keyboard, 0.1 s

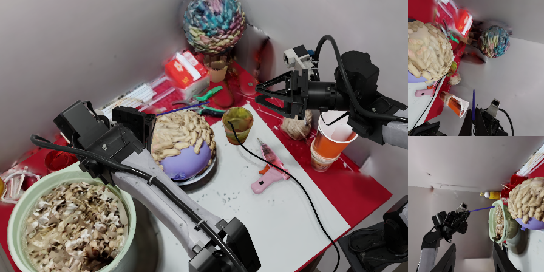R 118 829 618, -99 9 11, 11 99 11, 42. L -105 827 555, 37 49 79, 5 -86 51, 2. Camera 1138, 0 85 53, 100 0 0

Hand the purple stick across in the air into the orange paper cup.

R> a1 w1 j1 x1 L> d4 f1 s1 i1 l2 x2
